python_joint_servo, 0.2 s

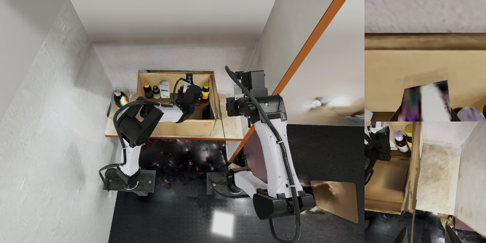R joints 9 63 78 -72 0 0, 247 -188 643, 55 9 -83, 16 -99 0, 36. L joints -39 113 61 25 -36 -17, 457 -15 479, 93 1 -36, 1 -100 0, 38. Camera -154 -14 1269, 46 3 -89, 4 -100 -1
right.servo_j([0.165, 1.091, 1.360, -1.262, 0.005, 0.005])
right.gripper.move(0.036)
left.servo_j([-0.687, 1.976, 1.061, 0.445, -0.632, -0.291])
left.gripper.move(0.038)

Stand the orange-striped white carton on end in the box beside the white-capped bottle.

right.gripper.move(0.035)
left.servo_j([-0.686, 1.981, 1.072, 0.444, -0.635, -0.290])
left.gripper.move(0.000)
